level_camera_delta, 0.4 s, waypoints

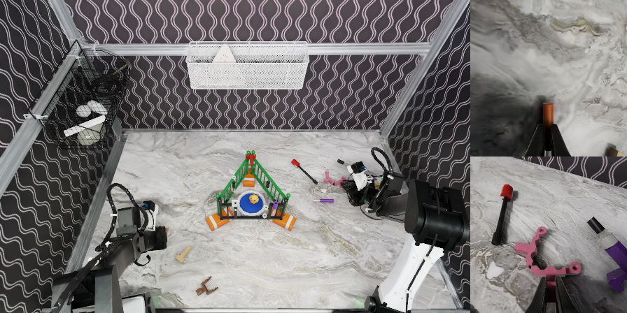R 397 866 573, -42 50 76, 87 -2 50, 10. L -243 873 378, 23 83 50, 97 -26 -1, 9. Camera 891, -1 78 63, 100 1 0

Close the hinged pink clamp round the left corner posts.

R500500500500500500490 L499504497499499500491
